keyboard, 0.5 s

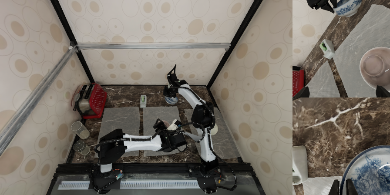R 163 764 651, -24 88 40, 94 31 -12, 8. L 107 721 361, -3 44 90, 62 71 -33, 87. Camera 881, 0 77 63, 100 0 0

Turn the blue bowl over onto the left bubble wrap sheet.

R> a47 r35 s45 k22 e15 j25 x8 L> a17 r28 w30 i6 q14 l29
